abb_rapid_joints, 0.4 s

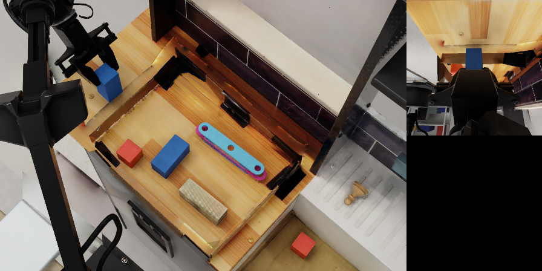R joints 52 46 -27 -21 106 -33, 267 249 75, -6 -65 -76, 100 -9 -1, 29. Camera 28 -152 857, 30 25 -92, 64 -77 0
MoveAbsJ [51.8,45.7,-26.7,-20.7,106.1,-32.7], vmax, fine, tool0;
g_MoveTo 28.8;

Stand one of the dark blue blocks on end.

MoveAbsJ [52.3,45.5,-26.0,-20.8,105.5,-32.2], vmax, fine, tool0;
g_MoveTo 17.7;
